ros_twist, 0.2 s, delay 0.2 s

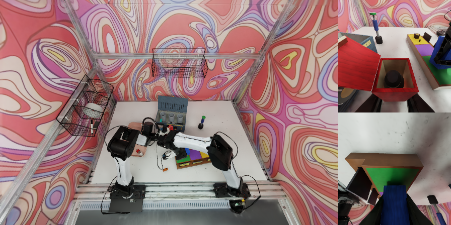R 202 -31 62, 10 -37 -93, 98 22 2, 37. L 325 51 60, 12 -94 -31, -99 -12 0, 37. Camera -121 64 886, 64 -1 -77, -1 -100 0

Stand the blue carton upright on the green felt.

right_twist: {linear: {x: -0.001, y: -0.001, z: 0.003}, angular: {x: 0.00, y: 0.01, z: -0.01}}
right_gripper: {position: 0.021}
left_twist: {linear: {x: 0.000, y: 0.000, z: 0.000}, angular: {x: 0.00, y: 0.00, z: 0.00}}
left_gripper: {position: 0.021}
